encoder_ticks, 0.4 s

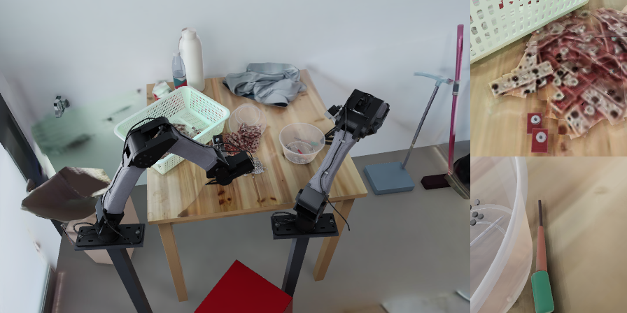R joints -41 135 99 -76 -48 -100, 363 -457 40, 31 74 -60, 79 -55 -26, 31. L joints -71 122 74 -24 -55 -69, 271 -40 40, 84 10 -54, 12 -99 -1, 29. Camera -654 -44 1064, 68 -4 -73, -6 -100 0
1581,3587,3173,1182,1497,910,31,1241,3436,2889,1774,1421,1264,29

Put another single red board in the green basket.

1581,3587,3173,1182,1497,910,31,1284,3458,2844,1917,1442,1359,29
